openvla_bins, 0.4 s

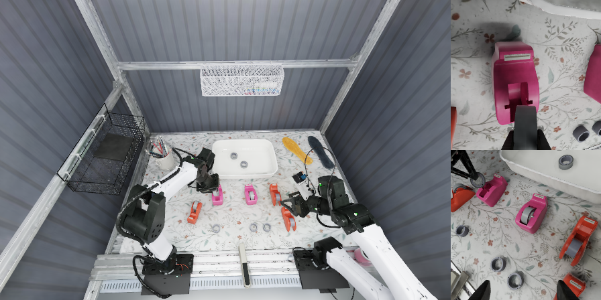R 245 197 727, -59 7 80, 76 -27 59, 56. L -51 189 864, 34 56 76, 94 -25 -24, 18. Camera 886, -1 -63 -77

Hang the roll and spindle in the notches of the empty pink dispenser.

136 142 144 83 163 126 151 128 129 128 128 128 128 0
